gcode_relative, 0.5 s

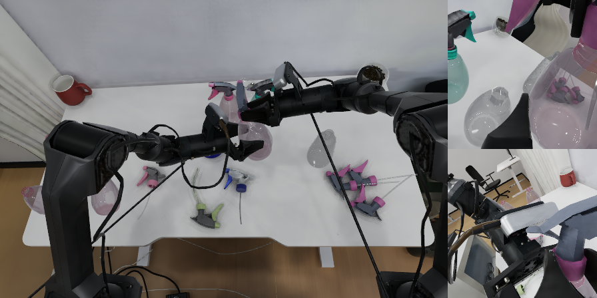R 402 -1 281, 4 96 -27, 88 -16 -44, 29. L 377 -11 206, 30 -91 -30, -82 -40 41, 75. Camera 2 -1 850, 47 9 -88, 0 -100 -10

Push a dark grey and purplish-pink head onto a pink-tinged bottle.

T1 G91 G1 X-1.2 Y-0.3 Z-2.6 A-0.3 B0.6 C-0.1 S0.0
T2 G91 G1 X1.2 Y-0.1 Z1.3 A0.0 B0.0 C0.0 S35.5
